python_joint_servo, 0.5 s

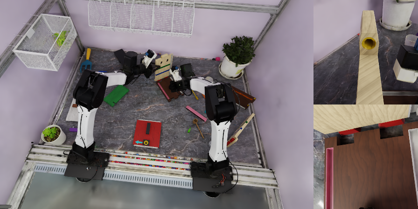R joints 19 124 83 -16 -23 0, 468 -77 29, 35 51 -78, 49 -82 -31, 0. L joints -20 125 81 25 35 12, 527 15 143, 54 -80 -26, -83 -56 0, 12. Camera -160 -30 888, 50 3 -87, 10 -100 2
right.servo_j([0.339, 2.159, 1.441, -0.288, -0.397, 0.007])
right.gripper.move(0.000)
left.servo_j([-0.341, 2.186, 1.422, 0.433, 0.605, 0.204])
left.gripper.move(0.012)

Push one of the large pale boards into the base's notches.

right.servo_j([0.338, 2.174, 1.445, -0.266, -0.397, 0.005])
left.gripper.move(0.000)
